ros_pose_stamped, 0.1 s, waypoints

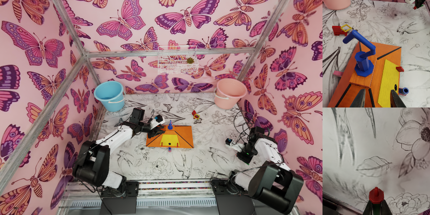R 140 -395 64, 1 -6 -100, 71 -70 5, 9. L 285 63 162, 13 -86 -49, -99 -15 1, 29. Camera -118 65 872, 63 0 -78, -2 -100 -2
right_pose: {position: {x: 0.1403, y: -0.3951, z: 0.0645}, orientation: {x: 0.922, y: 0.386, z: -0.009, w: 0.031}}
right_gripper: {position: 0.0093}
left_pose: {position: {x: 0.2846, y: 0.0629, z: 0.1620}, orientation: {x: 0.656, y: -0.559, z: 0.383, w: 0.332}}
left_gripper: {position: 0.0295}

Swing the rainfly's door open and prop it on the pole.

right_pose: {position: {x: 0.1510, y: -0.3553, z: 0.0845}, orientation: {x: 0.928, y: 0.371, z: 0.035, w: 0.000}}
right_gripper: {position: 0.0000}
left_pose: {position: {x: 0.2847, y: 0.0669, z: 0.1800}, orientation: {x: 0.687, y: -0.482, z: 0.461, w: 0.288}}
left_gripper: {position: 0.0300}
